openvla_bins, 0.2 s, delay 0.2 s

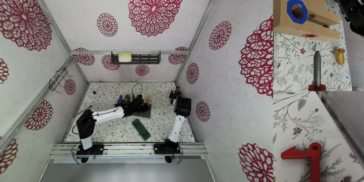R 437 32 1096, 29 -32 90, 94 27 -20, 41. L 101 145 799, 72 9 69, 67 -34 -66, 14. Camera 887, 0 -64 -77

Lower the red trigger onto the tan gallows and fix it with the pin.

128 128 128 128 128 128 125 128 128 128 128 128 128 29
